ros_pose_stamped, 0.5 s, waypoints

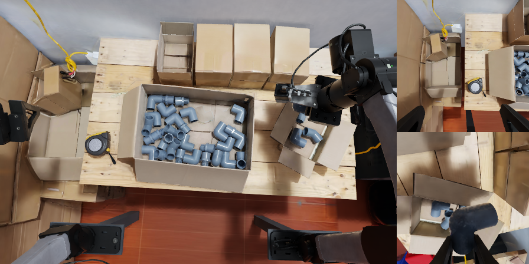R 352 -277 147, 10 1 -99, 98 -18 10, 26. L 280 352 301, 50 0 -86, 0 -100 0, 92. Camera 154 -2 753, 21 0 -98, 3 -100 0
right_pose: {position: {x: 0.3525, y: -0.2769, z: 0.1466}, orientation: {x: 0.768, y: 0.638, z: 0.041, w: 0.029}}
right_gripper: {position: 0.0256}
left_pose: {position: {x: 0.2797, y: 0.3515, z: 0.3013}, orientation: {x: -0.965, y: 0.002, z: -0.260, w: 0.001}}
left_gripper: {position: 0.0920}

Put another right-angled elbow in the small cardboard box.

right_pose: {position: {x: 0.3382, y: -0.3414, z: 0.1323}, orientation: {x: 0.798, y: 0.603, z: 0.002, w: -0.003}}
right_gripper: {position: 0.0188}
left_pose: {position: {x: 0.2796, y: 0.3515, z: 0.3015}, orientation: {x: -0.965, y: 0.002, z: -0.261, w: 0.001}}
